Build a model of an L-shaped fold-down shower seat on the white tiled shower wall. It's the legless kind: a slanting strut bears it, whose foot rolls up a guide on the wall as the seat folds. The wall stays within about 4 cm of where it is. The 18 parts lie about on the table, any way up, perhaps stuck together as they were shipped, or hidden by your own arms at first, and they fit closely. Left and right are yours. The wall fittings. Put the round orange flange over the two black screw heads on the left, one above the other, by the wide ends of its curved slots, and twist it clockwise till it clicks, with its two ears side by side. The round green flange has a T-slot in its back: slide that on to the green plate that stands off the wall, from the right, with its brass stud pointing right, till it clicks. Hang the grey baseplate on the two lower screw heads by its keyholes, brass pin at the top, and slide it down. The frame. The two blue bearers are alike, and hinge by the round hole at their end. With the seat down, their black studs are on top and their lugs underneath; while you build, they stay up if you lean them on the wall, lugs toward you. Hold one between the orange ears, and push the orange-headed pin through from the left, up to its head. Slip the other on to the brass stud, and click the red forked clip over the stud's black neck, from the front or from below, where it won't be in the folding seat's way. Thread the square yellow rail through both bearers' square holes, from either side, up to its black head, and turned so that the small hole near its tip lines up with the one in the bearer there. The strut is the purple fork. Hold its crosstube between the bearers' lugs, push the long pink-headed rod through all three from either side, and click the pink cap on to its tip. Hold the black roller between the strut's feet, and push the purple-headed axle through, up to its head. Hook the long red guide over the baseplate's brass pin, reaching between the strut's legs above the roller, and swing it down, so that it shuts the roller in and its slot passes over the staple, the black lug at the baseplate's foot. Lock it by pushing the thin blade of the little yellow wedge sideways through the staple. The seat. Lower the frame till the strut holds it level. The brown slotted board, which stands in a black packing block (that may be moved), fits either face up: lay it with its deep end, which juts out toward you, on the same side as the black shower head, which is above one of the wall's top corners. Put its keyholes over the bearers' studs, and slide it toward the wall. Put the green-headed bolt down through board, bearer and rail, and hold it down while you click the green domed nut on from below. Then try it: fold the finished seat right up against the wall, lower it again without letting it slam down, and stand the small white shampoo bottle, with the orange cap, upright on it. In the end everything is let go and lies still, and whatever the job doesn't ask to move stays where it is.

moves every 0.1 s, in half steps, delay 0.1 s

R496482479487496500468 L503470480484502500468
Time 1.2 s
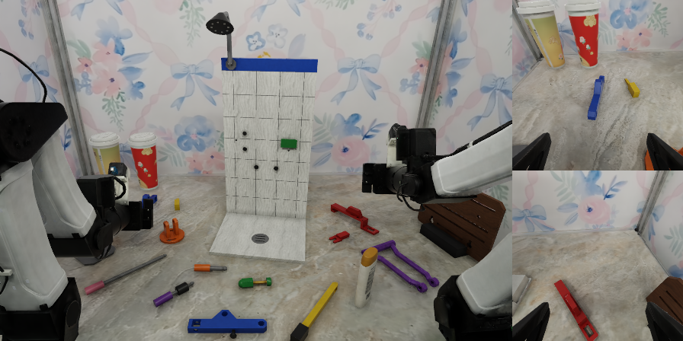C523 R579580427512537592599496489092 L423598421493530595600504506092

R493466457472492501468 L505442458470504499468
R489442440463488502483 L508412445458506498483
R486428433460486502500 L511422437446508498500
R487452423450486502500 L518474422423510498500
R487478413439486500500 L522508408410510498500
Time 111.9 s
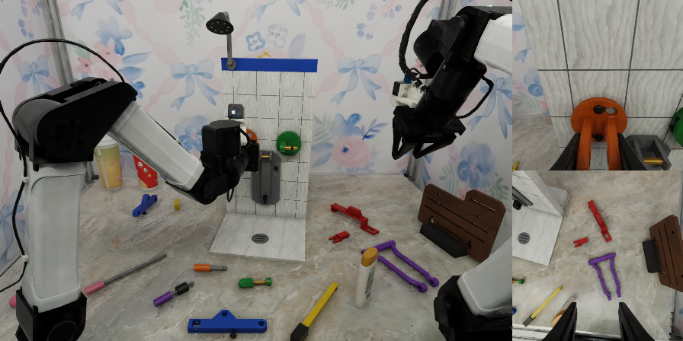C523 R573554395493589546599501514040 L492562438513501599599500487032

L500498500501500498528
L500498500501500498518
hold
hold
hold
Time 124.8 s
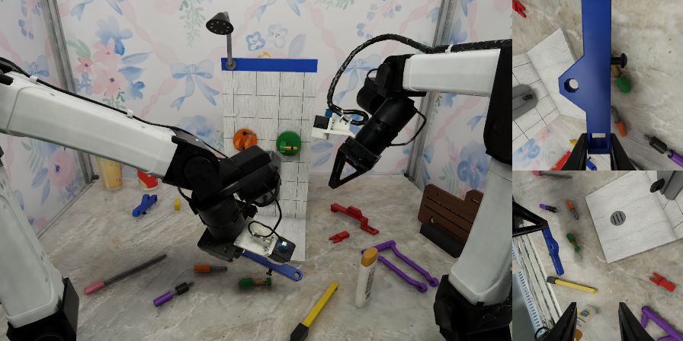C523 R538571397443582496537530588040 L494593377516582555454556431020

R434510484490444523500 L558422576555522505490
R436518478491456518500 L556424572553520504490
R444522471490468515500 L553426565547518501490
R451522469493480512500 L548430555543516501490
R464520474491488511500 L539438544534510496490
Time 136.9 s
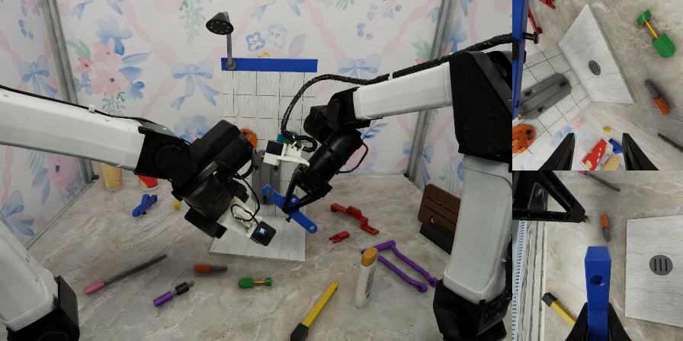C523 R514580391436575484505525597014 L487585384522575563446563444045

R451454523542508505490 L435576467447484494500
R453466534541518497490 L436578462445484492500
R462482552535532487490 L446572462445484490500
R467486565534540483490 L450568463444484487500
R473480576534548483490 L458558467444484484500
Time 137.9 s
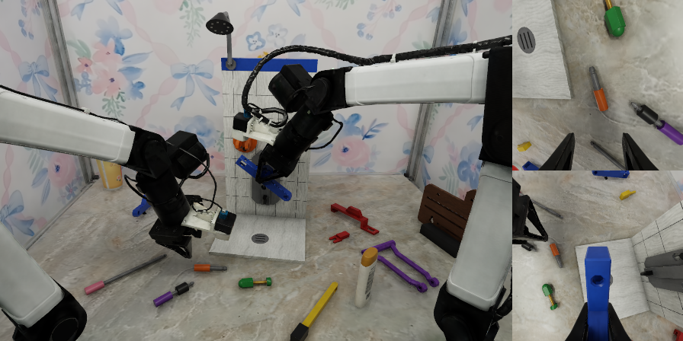C523 R502570404452580536538482591014 L467602383523595523479528406045

R486470573531558499490 L488518496457482464500
R484466569533558500490 L490510500460482461500
R488462564535556504490 L492504501462482458500
R490460561536556506490 L490502503466482456500
R491456557537556508490 L511520496471488462500
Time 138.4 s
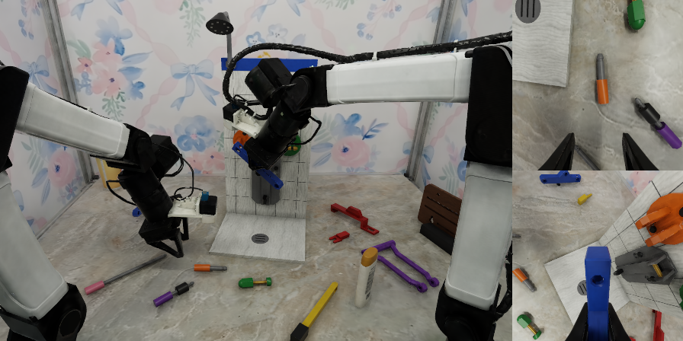C523 R499565413468574560561468572014 L461604388538592511503510401045

R489450553537556511490 L531536489478496467500
R489446550539556515490 L537532486486502476500
R491444544541554519490 L528522481489502481500
R492442539541554522490 L520512478491504485500
R493440535543552523490 L516510477490504487500
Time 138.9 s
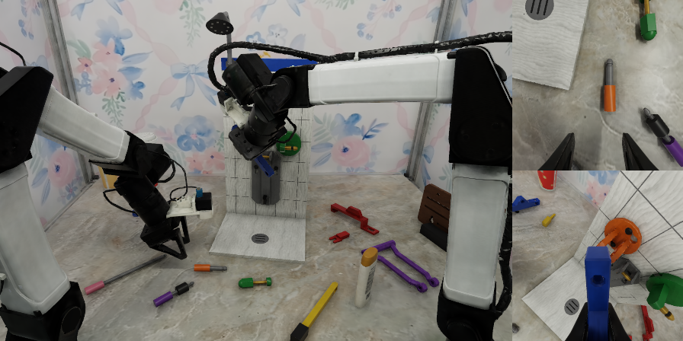C523 R497557418484559579580460546014 L462607390546589508507505400045

R492436532543550526490 L513512474489504489500
R493436528543550529490 L511512473487504490500
R494438523542548531490 L509510476491504493500
R494440521544548532490 L505508484492502497500
R495442519542546533490 L501504488
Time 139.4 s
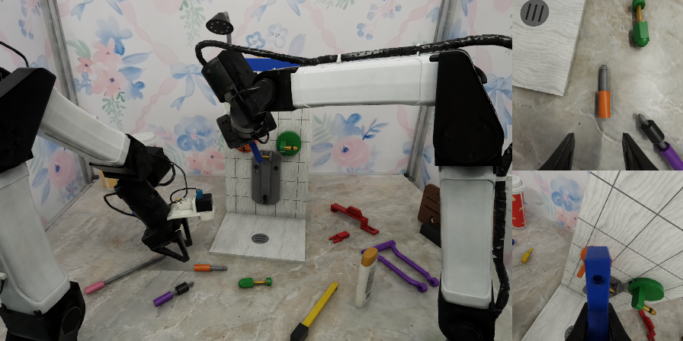C523 R494548422498540592592465517014 L464608388550587505506502400045

R495446519543544536490 L499502494
R496450535542542541490 L499502494
R497456549542540543490 L498502496
R500466558536530538490
R504474559529522531490
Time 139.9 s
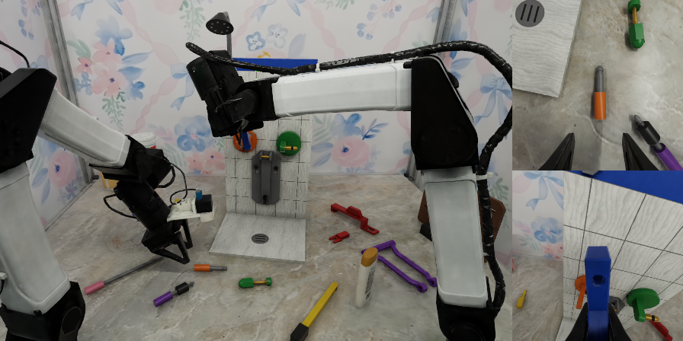C523 R491542427510521597598482494014 L464608387550586504506500400045

R510478556524516524490
R510482549521512519490
R504492537516508515490
R501500531513506510490
R499508527509504507490
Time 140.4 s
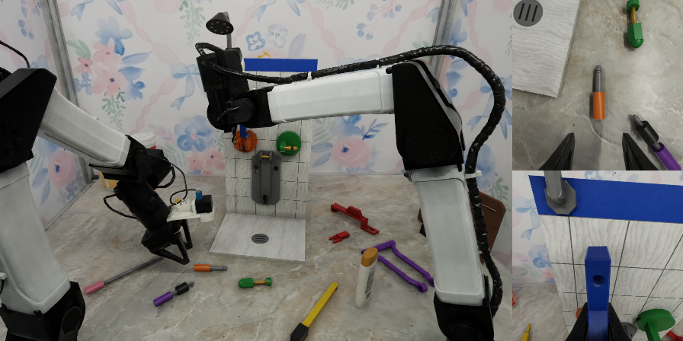C523 R493537435513512598599496488014 L464608387550586503506500400045

R498514529506504505490
R498516529506504505490
R496514528506502505490
R497512520505502504490
R498508516505502504490
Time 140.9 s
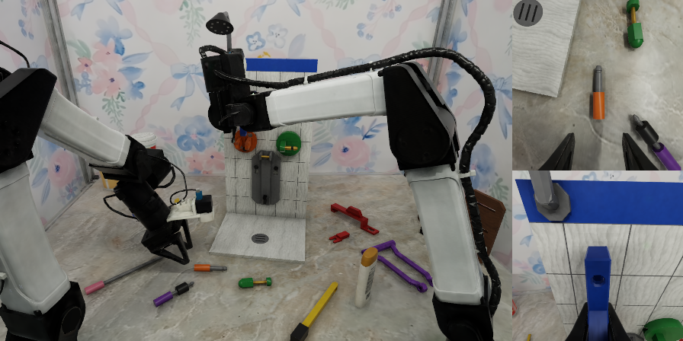C523 R492537438513510599599498487014 L464608387550586503506500400045

R499508512
R497510510
R498510509
R500512510
R501512508
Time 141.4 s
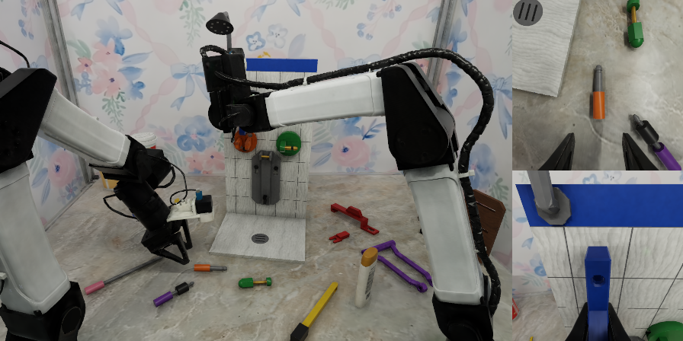C523 R492537439513509599599500487014 L464608387550587503506500400045

R502508507
R503506502
R501504498
R501504498
R501506498
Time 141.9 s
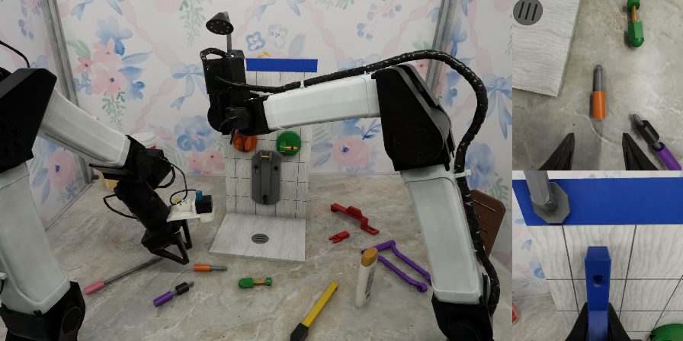C523 R492538440513508599599501487014 L464609387550587503506500400045

R501506498
R501506498
R501506498
R498504499
hold
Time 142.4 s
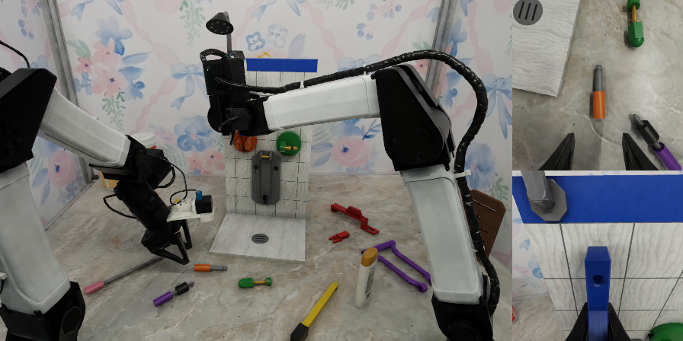C523 R492538440514508599599500486014 L464609387550587503506500400045

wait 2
L509512502
L514526501500502497500
L513526503
L513528503
L515522504
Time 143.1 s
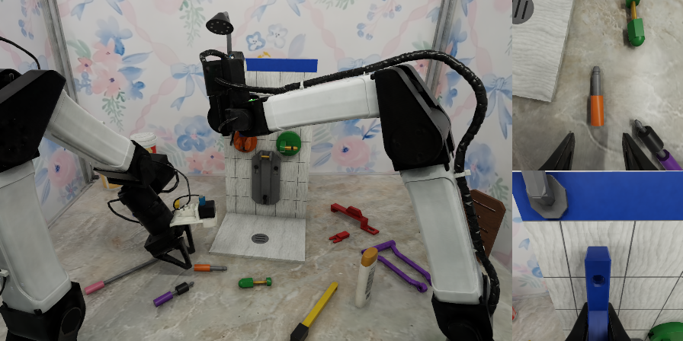C523 R492539440514509599599500486014 L466612387550587502504499400045

L516522505
L513522503
L511520506
L511518506
L509516505
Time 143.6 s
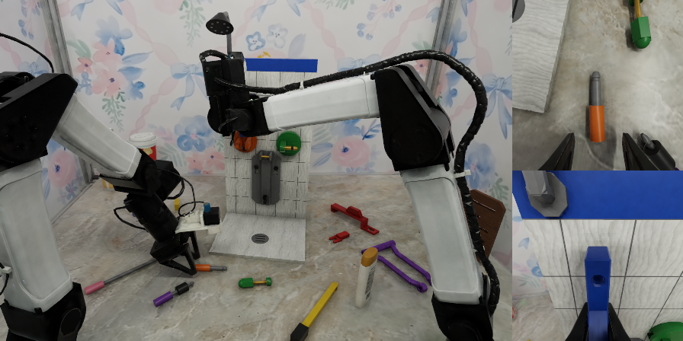C523 R492539440514509599599499486014 L468616387550586502504500400045

L508516503
L506514502
L503510502
L503508502
L502506501
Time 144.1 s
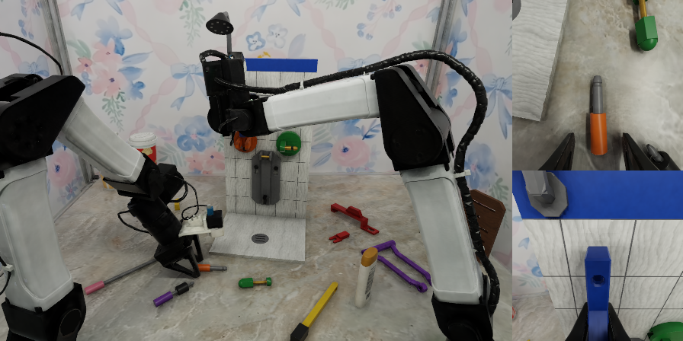C523 R492539440514509599599499486014 L469617387551586502504500400045

L500506500
L498506499
L498506499
L498504499
hold
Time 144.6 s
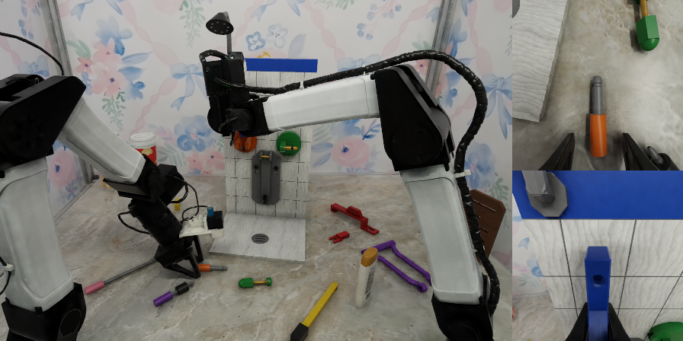C523 R492539440514509599599499486014 L469618387550586502505500400045

hold
hold
hold
hold
L500500500500500500462
L500500500500500500462
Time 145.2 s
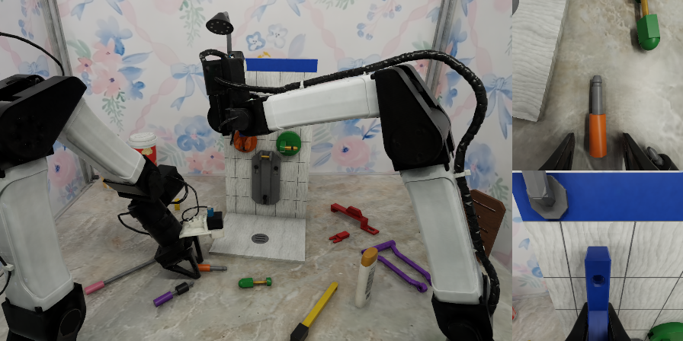C523 R492538440514509599599500486014 L469618387551586502505500400025

L500500500500500500482
L500500500500500500494
L500500500500500500494
L500500500500500500494
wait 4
L500478500
L500456500
L498438509508500499490
L497422523517500498490
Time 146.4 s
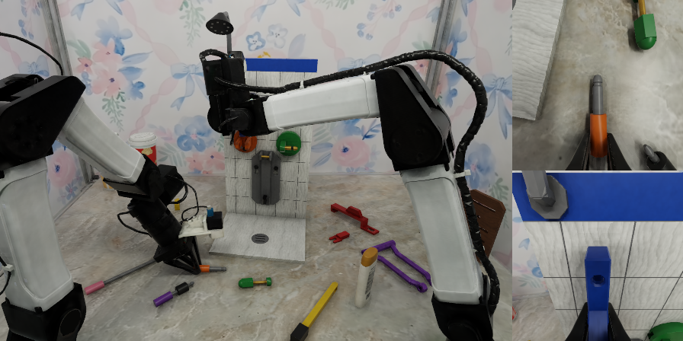C523 R492538440514509599599500486014 L469616386550587501505499400014

L495422539532500498490
L494430549544502499490
L494436556552506498490
L493438561560506499490
L492442562561508500490
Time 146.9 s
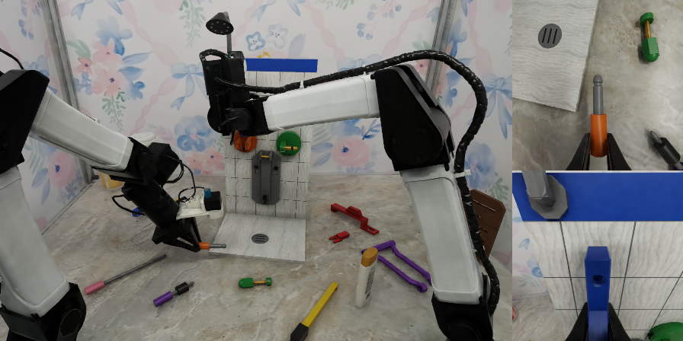C523 R492538440514509599599500486014 L469605393552583520504520402014

L491440567564506499490
L492434572565506498490
L492430575568506498490
L493426576570508499490
L493424576570508499490
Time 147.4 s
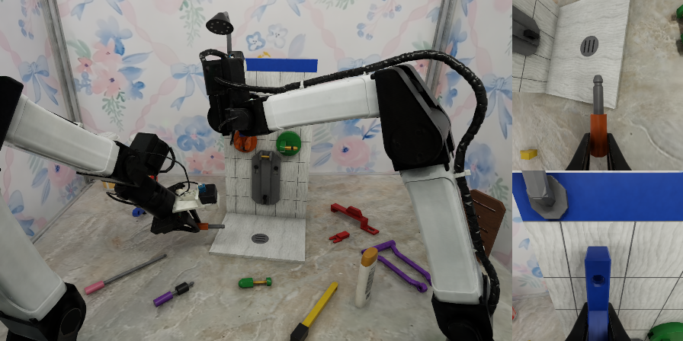C523 R492538440514509599599500486014 L467598402553573543502550413014

L492420575572508498490
L493416573572506498490
L494412572574506497490
L496406573576506497490
L494404572576506497490
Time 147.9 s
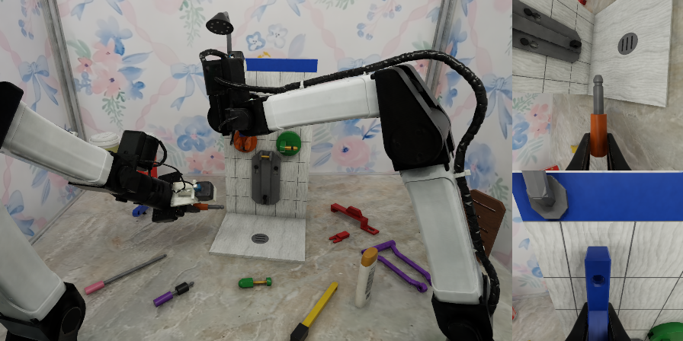C523 R492538440514509599599500486014 L466590413555554563499576435014

L496406570575508498490
L497408566574510497490
L496406563575510498490
L497404559576510497490
L498400557578510498490
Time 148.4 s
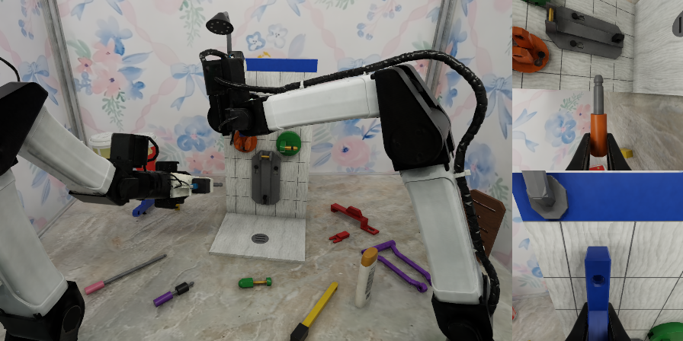C523 R492538440514509599599500486014 L465582424558529576499594465014

L496398553578508498490
L495394552578508498490
L495386552581508497490
L494378553584508497490
L506388535571506497490
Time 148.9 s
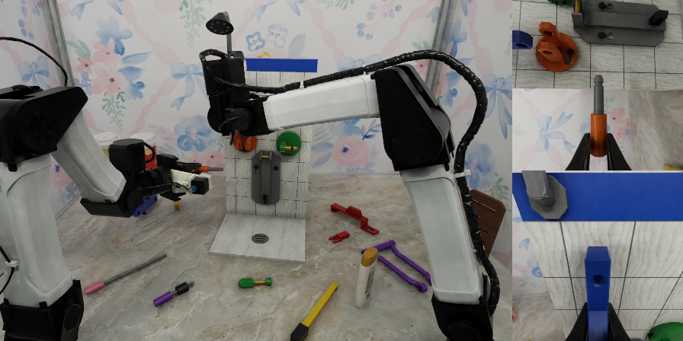C523 R492538440514509599599500486014 L464575435562503578500600497014

L513404516555504498490
L518422499541502499490
L517436501533500500490
L522450502526500500490
L519458505523500500490
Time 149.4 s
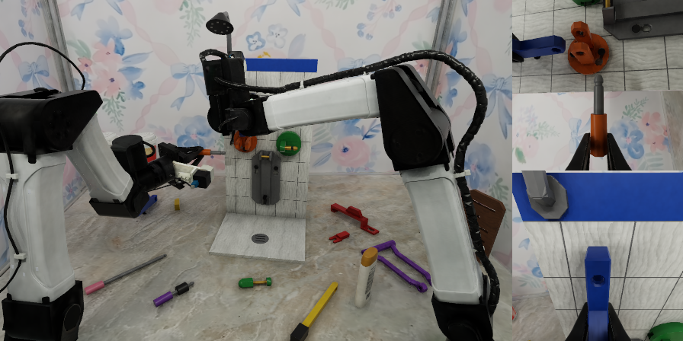C523 R492538440514509599599500486014 L467567437564488576501599515014

L517460508521498499490
L511462509518496499490
L504462508517496498490
L499464507516496500490
L498464509516496500490
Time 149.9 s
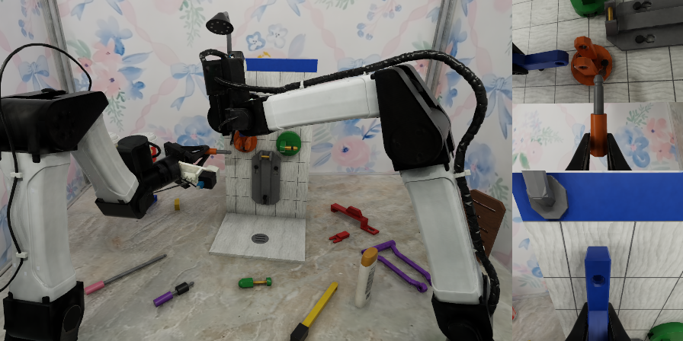C523 R492538440514509599599500486014 L470567436565486574501598517014

L498464509516496500490
L497464508514496498490
L498472506511496499490
L498484503508496499490
L499492502
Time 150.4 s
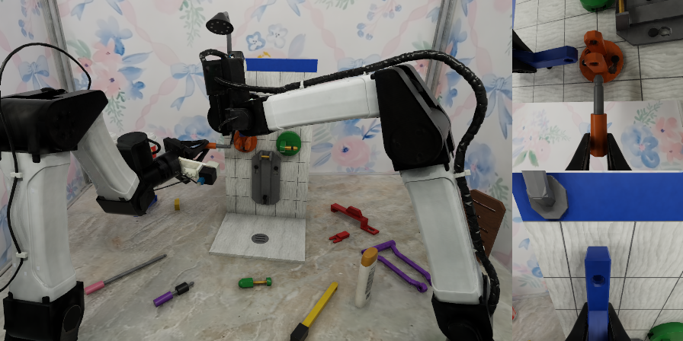C523 R492538440514509599599500486014 L469563438564482575501597523014

L500496500
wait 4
R500506497
R497510495
R496516492
R497520490500498500490
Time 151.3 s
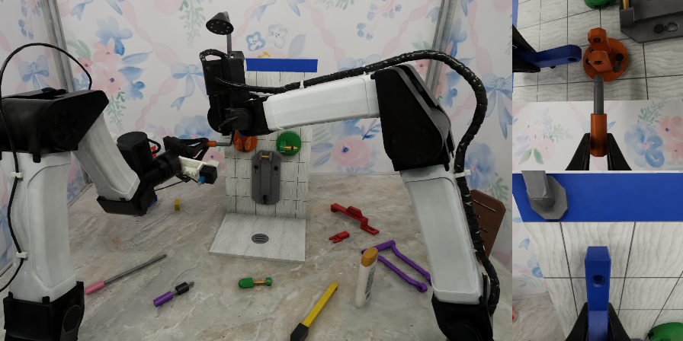C523 R492538440514508599599500486014 L469562438564481575501597525014

R497524490
R497522490
R497514490
R496510492
R497510490
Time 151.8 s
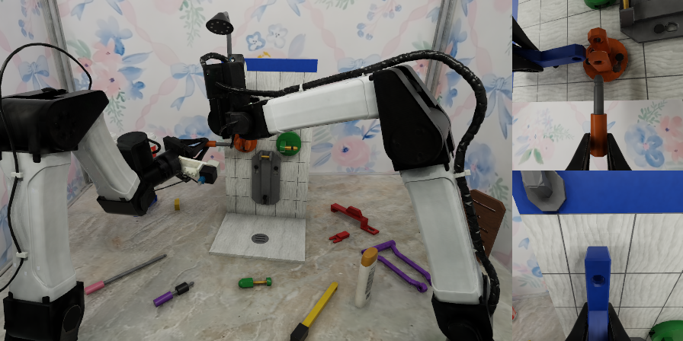C523 R492540440514508599599501486014 L469562438564481575501597525014

R497512490
R498510493
R499502494
R502494497
R502496497
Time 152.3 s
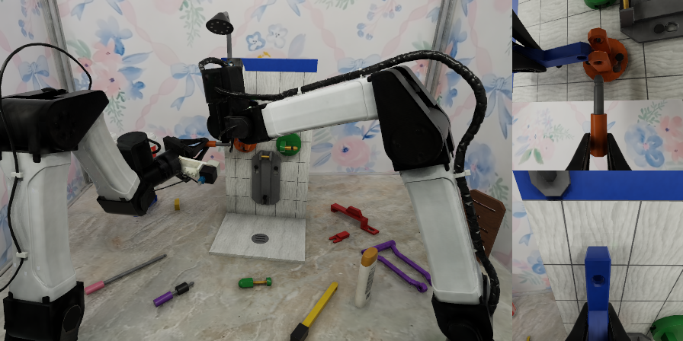C523 R492542439513509599599499487014 L469562438564480575501597525014

R502496497
R501496498
R501496498
R501494498
R501496498
R501496498
R501496498
R501496498
R501496498
R501496498
R503496500
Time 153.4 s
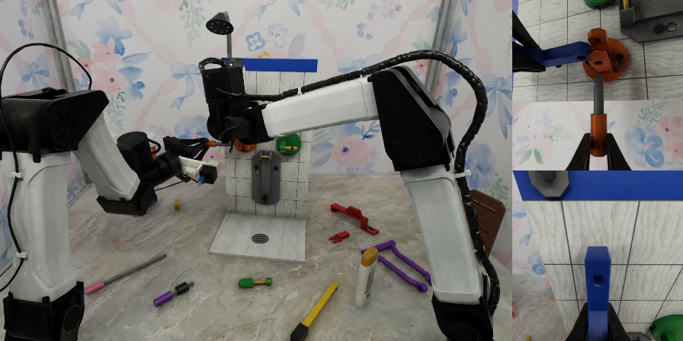C523 R492542439514509599599500486014 L469562438564481575501597525014

hold
hold
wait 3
R499504502499500502490
R500508500
R500512500
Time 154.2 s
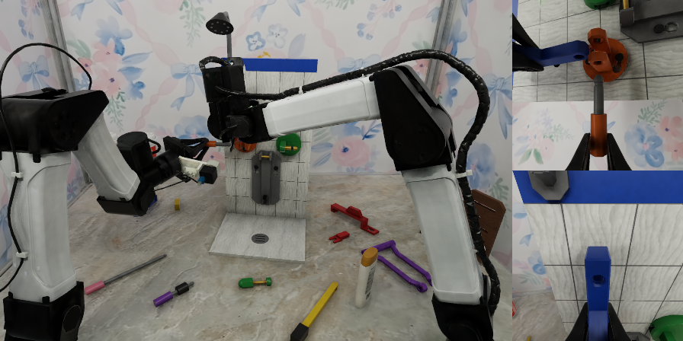C523 R492541438513509599599499487014 L469562438564481575501597524014

R500518500
R500512500
R500504500
hold
R500496500501502506490
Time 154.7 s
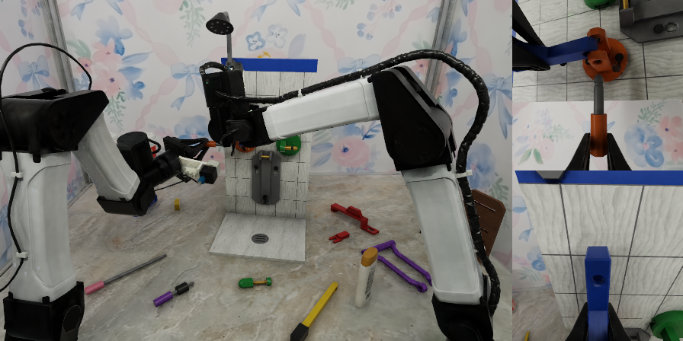C523 R492544438513510599599498487014 L469562438564481575501597524014

R502498501
hold
hold
hold
hold
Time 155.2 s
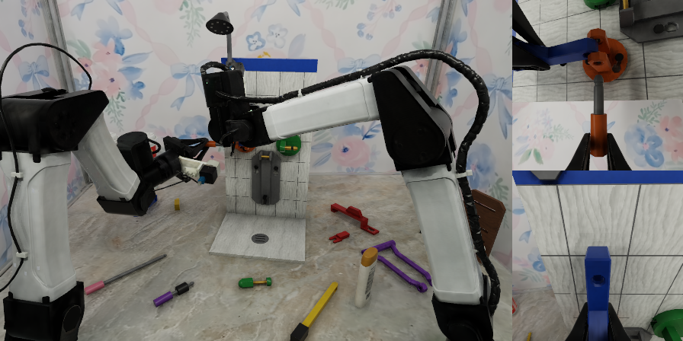C523 R492544438513510599599500487014 L469562438564481575501597524014

hold
hold
R499496502
R499496502
R499496502
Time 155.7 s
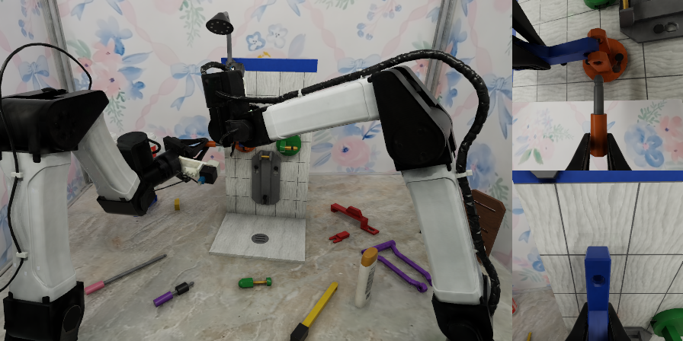C523 R492544438513510599599501487014 L469562438564481575501597524014

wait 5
R500508500
R498514499
R498520499
R498526499
R498526499
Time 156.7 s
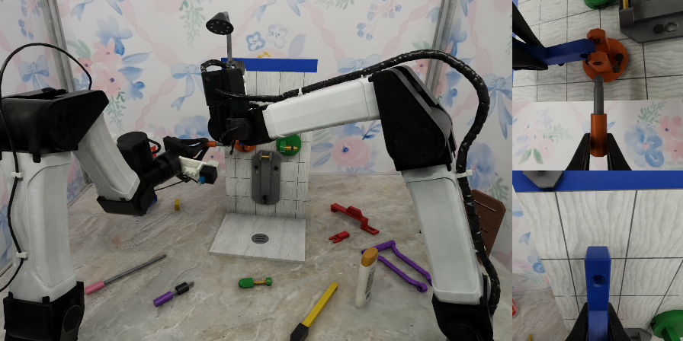C523 R492543438514510599599502486014 L469562438564481575501597524014

R498528499
R498526499
R497528498
R497526500
R496526499
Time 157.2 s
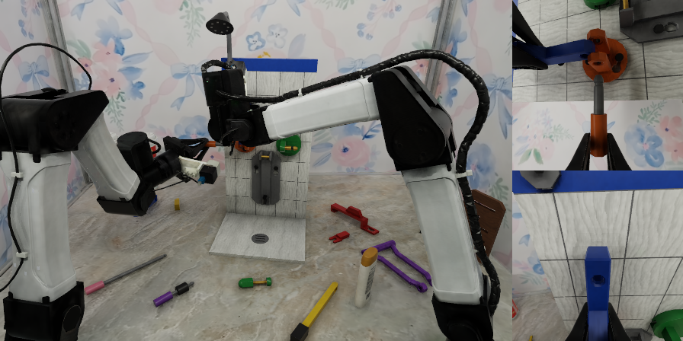C523 R492544438514509599599502486014 L469562438564481575501597524014

R496522499
R496520499
R496520499
R496518499
R496514499
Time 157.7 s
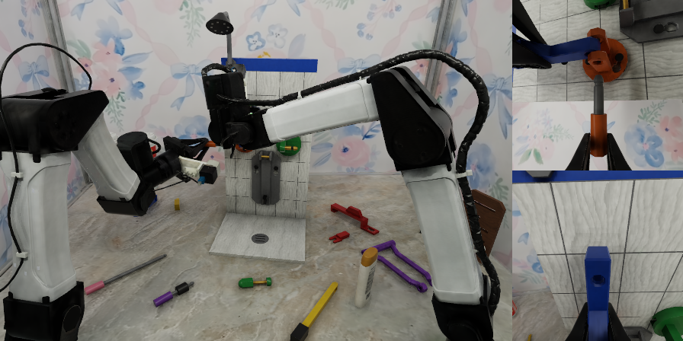C523 R492545438514510599599502486014 L469562438564481575501597524014

R497512500
R497510500
R497508500
R497506500
hold
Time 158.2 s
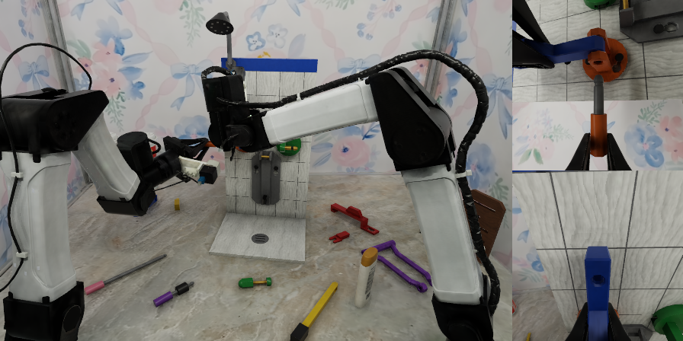C523 R492546438514510599599501486014 L469562438564481575501597524014

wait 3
L506500499498502499490
L511502499498502496490
L517502498497502495490
L511500499
L502496501
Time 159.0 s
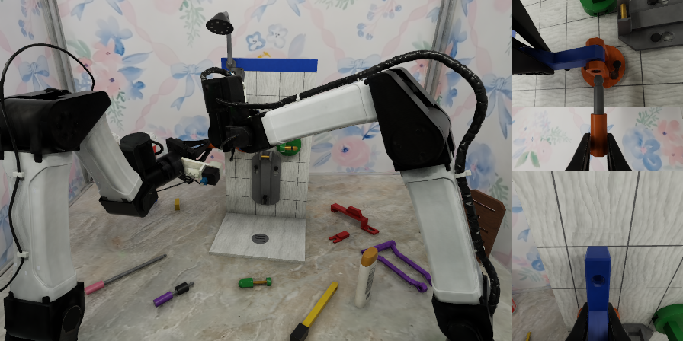C523 R492546438514510599599501486014 L472563437565481573502597523014

L495494503
L493494505
L495494503
L495494503
L495494503
L496494502
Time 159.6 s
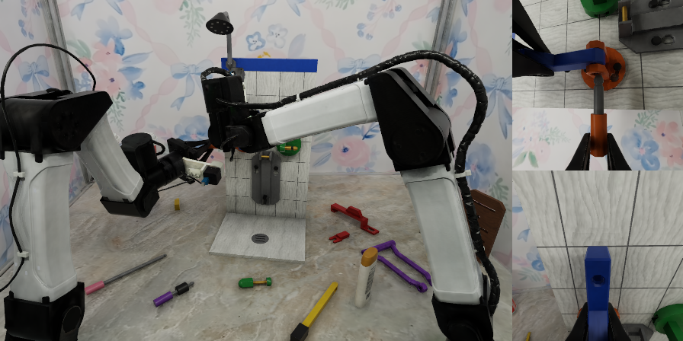C523 R492546438514510599599501486014 L472563437564481574503598522014

L497494500
L499496502
L499496502
L499496502
hold
hold
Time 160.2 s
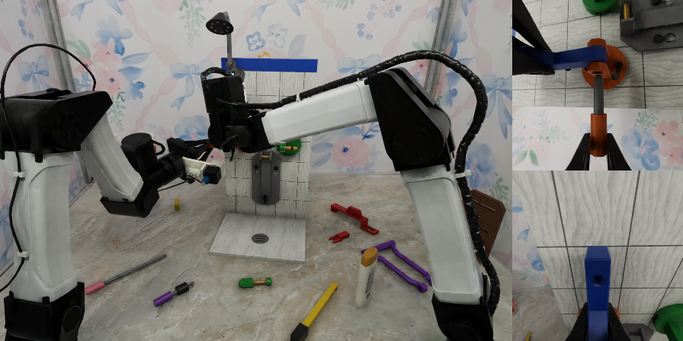C523 R492546438514510599599501486014 L472563437564481574503597522014

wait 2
L506498499
L508498499
L511500499
L517500498
L515500497
L511502499
L506502499
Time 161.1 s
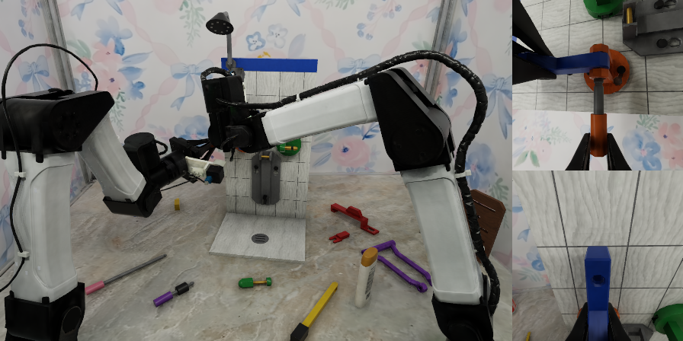C523 R492546438513510599599501486014 L473562437564480574504597523014

L506502499
L504502498
L503502500
L503502500
hold
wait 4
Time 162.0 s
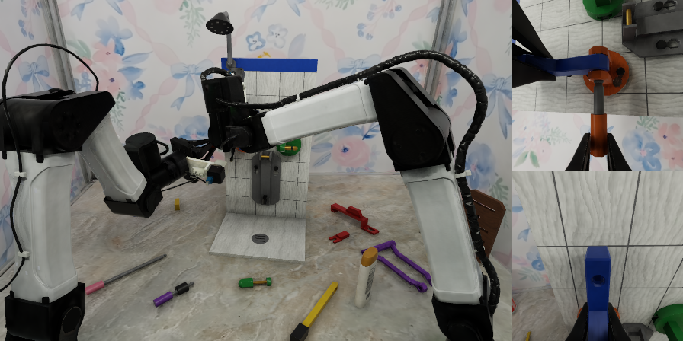C523 R492546438513510599599501486014 L474562437564480574503597523014

L507500498
L512500497
L526502493499506502490
L535502487500510503490
L539502482500514503490
L547504476500520503490
L546504477500518503490
L543504478500518503490
L536502483500514503490
L530502488500512503490
L526502490499508502490
L521502493500506500490
L515502497500504500490
L511500499500502500490
L510500500
L510500500
L510500500
L510500500
L510500500
L510500500
L510500500
L510500500
L510500500
R499498502 L510500500
L510500500
L510500500
R500498503 L510500500
L510500500
L510500500
R500498503 L511500499
R500498503 L511500499
R499498504 L510500500
R499498504 L510500500
R499498504 L511500499
R500498503 L510500500
L510500500
L508500499
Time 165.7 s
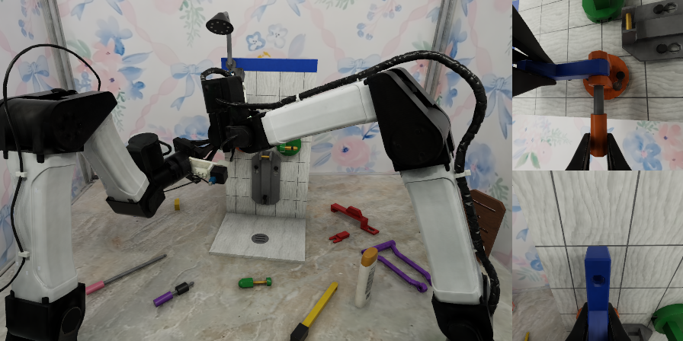C523 R492547438514510599599501486014 L475562437564480575503597523014

L508500499
L510500497
L510500497
L506500499
hold
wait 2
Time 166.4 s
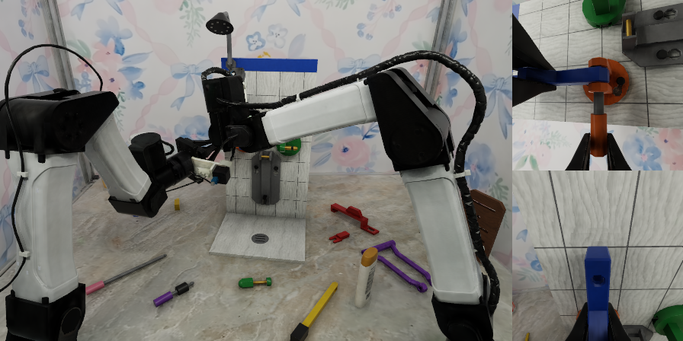C523 R492546439514510599599501486014 L477562437564480574503597523014

L512502491499506502490
L525502484500512503490
L536504477500516503490
L541506471502520504490
L538506471500520503490
L532506472500518503490
L529506472500518503490
